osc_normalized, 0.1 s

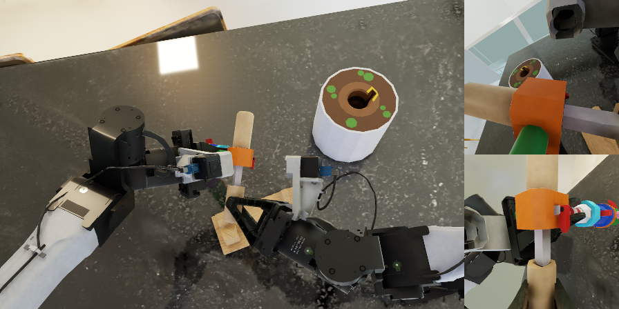R 168 10 274, 73 67 -14, 17 -38 -91, 23. L 249 -4 262, 3 -94 -33, -88 13 -46, 13. Camera 5 8 844, 39 -2 -92, -24 -97 -8

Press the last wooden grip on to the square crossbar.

[0.003, -0.002, 0.001, 0.000, 0.000, 0.000, 1.00, 0.000, 0.000, 0.000, 0.000, 0.000, 0.000, 1.00]
